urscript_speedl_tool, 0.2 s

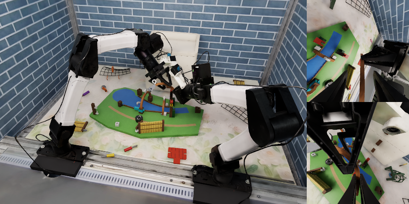R 98 526 750, -48 50 72, 75 -19 63, 8. L 55 507 771, 60 69 -41, 37 -69 -63, 59. Camera 704, 0 62 79, 100 0 0

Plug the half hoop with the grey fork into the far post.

speedl(in_tool([0.001, 0.002, -0.003, 0.00, 0.02, 0.00]), a=5) # right
rq_move(255) # right
speedl(in_tool([0.002, 0.001, 0.001, 0.00, 0.00, 0.00]), a=5) # left
rq_move(88) # left
